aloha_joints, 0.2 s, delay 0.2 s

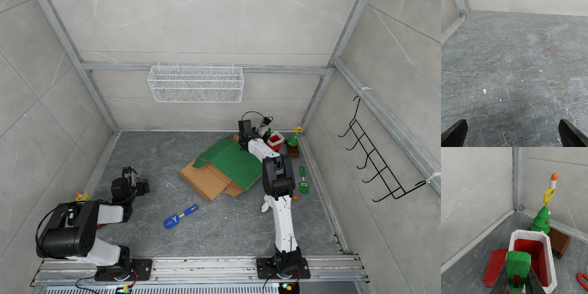R joints 13 136 110 -15 62 38, 591 -320 140, 54 -78 -31, -82 -57 0, 16. L joints 4 87 18 41 -3 -1, 361 340 56, 88 11 -47, 13 -99 0, 94. Camera -124 -42 876, 65 -2 -76, -1 -100 2
[0.074, 1.514, 0.307, 0.721, -0.051, -0.020, 1.00, 0.225, 2.372, 1.917, -0.259, 1.084, 0.660, 0.17]

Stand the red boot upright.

[0.074, 1.514, 0.307, 0.721, -0.051, -0.020, 1.00, 0.216, 2.358, 1.894, -0.247, 1.055, 0.640, 0.33]
